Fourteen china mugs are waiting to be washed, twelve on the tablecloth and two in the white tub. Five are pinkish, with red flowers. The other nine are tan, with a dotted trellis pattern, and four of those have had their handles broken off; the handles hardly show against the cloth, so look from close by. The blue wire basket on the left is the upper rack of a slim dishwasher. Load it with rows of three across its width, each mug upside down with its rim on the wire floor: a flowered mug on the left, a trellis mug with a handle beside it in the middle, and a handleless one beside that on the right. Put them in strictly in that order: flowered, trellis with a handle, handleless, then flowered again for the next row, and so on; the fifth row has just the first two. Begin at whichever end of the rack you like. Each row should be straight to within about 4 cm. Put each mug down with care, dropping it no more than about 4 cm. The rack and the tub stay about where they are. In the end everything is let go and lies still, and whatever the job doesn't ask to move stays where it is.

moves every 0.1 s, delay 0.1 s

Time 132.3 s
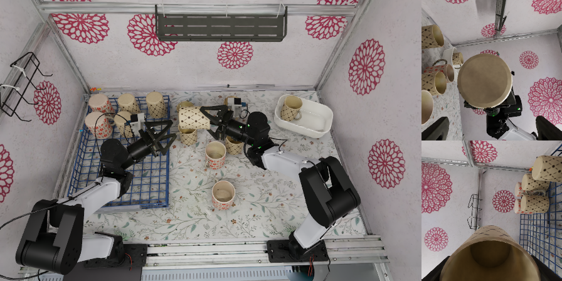C558 R491662377411497546501600509078 L469662364581493558501401487090

R500502501 L500504500
R500502502 L500502500
R500503502
R500503502
R500503502
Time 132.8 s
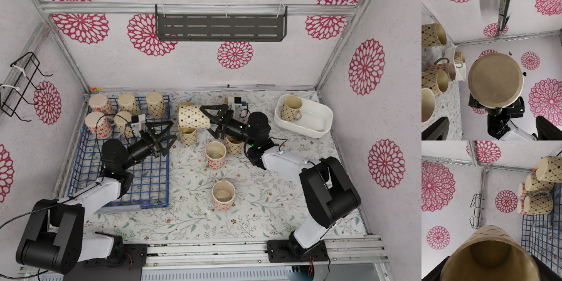C558 R491661377411495546500599511078 L469663364581494558500401489090

R500503502
R500503502 L506499503500499500500
R500502501 L513498506500498501500
R500502501 L521496509
R500503501 L525492513
R500502501 L524487521504499500500
R500502501 L522486526504499500500
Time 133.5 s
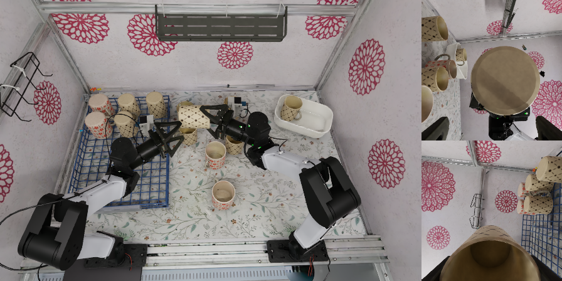C558 R491661377411495546501599511078 L477665365582496557501400492090

R500503501 L515487530504499500500
R500502501 L510486529505499500500
L505487524504499500500
L502489519504499500500
L500490512504499500500
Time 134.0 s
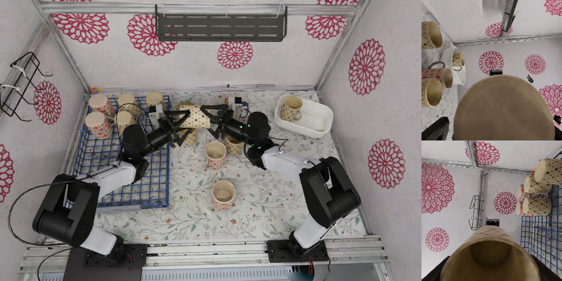C558 R491661377412496548501599510078 L482663375582496557501400492090

L500490508504500500500
L499490506504500500500
L499490505504500500500
L499490505504500500460
L499490505504500500460
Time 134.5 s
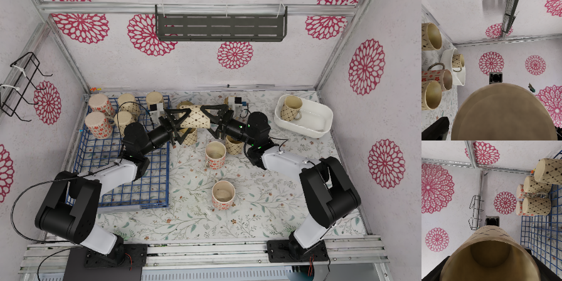C558 R491662377412497548502600510078 L483663376582495557500400491083

R499498500 L499495504502499501460
R499498499 L498496503502499501460
R506501493501499497515 L488499504502499505460
R514506488500500494515 L479502506502500509490
R523512480499500487514 L466507508502500517490
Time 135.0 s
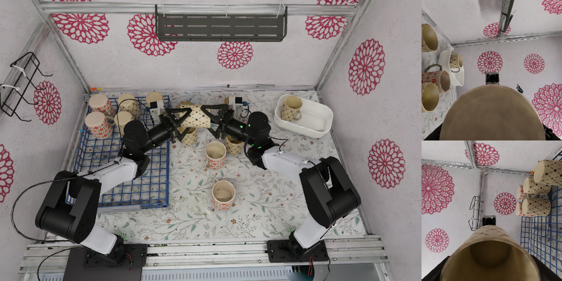C558 R491661377412497547502599510085 L482662377583496556502401490075

R531517475498502482500 L458507509504499522490
R527515479498503479500 L461508508505499526490
R517527485495504476500 L473504503506503526490
R508551491488504472500 L486495497509508526490
R504559494485505470500 L490490495510510526490
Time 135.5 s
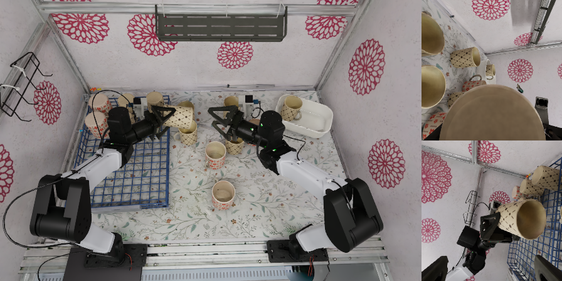C558 R499656370413505548516597520092 L466672385577523560531405497075

R505554492486506470500 L487491496510509526490
R507547490488506470500 L483494498509508527490
R510543489489506470500 L482498500508507527490
R512542489489506470500 L482502503507506528490
R513544488489507470500 L481507505506505528490
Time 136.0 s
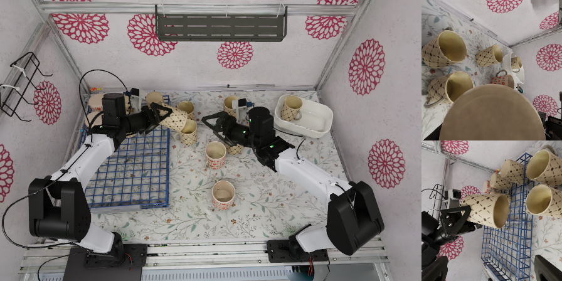C558 R497666369419531550542590514092 L460672386570545555560421488075

R514545487489507469500 L480510505505505528490
R515546486489507469500 L479509506505505528490
R517546487489507468500 L478506507506504528490
R518548487489507468500 L478504509507504527490
R518552487488507467500 L478503509507504527490
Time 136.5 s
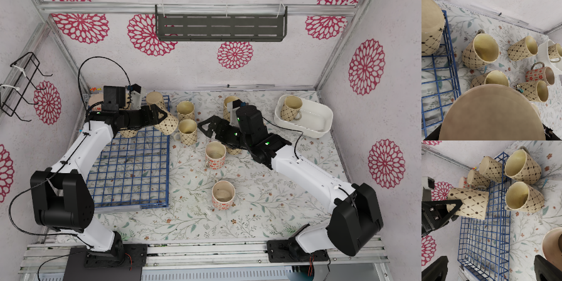C558 R496669366431550553564576511092 L451679388553566553583446484075

R519554486488507466500 L478503511506504527490
R521553486488507465500 L478502512506504528490
R522550486489507465500 L479501512507504528490
R524548485489507466500 L479501512507504528490
R525547484489507466500 L484509518506503524490
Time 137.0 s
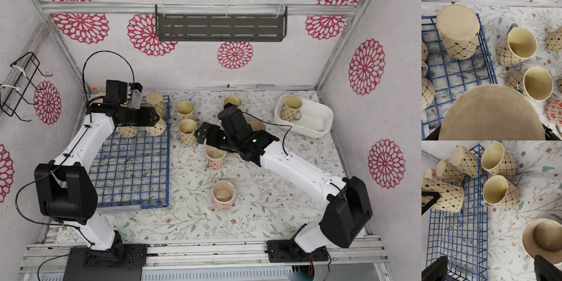C558 R495676364449567554582557506092 L441685391530580552595477480075

R526546484490507466500 L491516525506503520490
R527540486491506471500 L498513523506502513490
R527538486491506472500 L504514525507502508490
R528535486491506473500 L507509527509501503490
R526532486492505474500 L510507529510501501490
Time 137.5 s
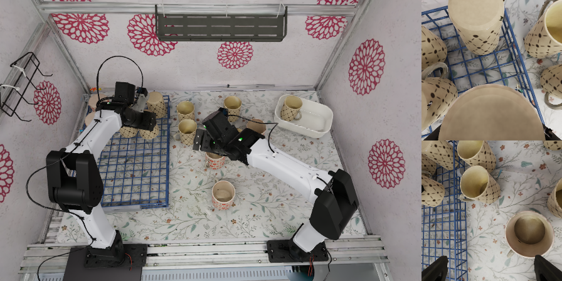C558 R495682362467578553593538501092 L436696396514586549597497477075

R526531485492505476500 L511506526509501500490
R527531485492505476500 L511504521509501499490
R526530487492505476500 L511500518509501499490
R525529487492505477500 L511498516509501499490
R526528486492505478500 L510500514507501499490
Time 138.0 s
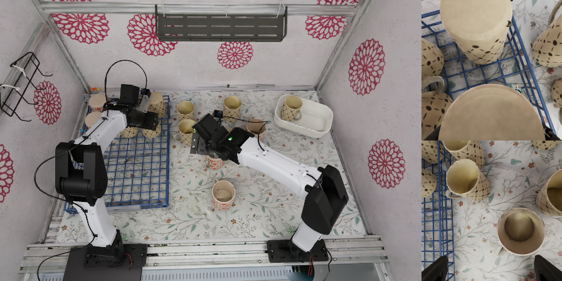C558 R495686361479582553597525500092 L436703402513585551597499477075

R527526486493505479500 L510503511506501499490
R527524487493505481500 L510502509505501499490
R526524487493505480500 L509500508505501499490
R526524487493505479500 L510500508506501499490
R525525486493505478500 L510500508506501499490
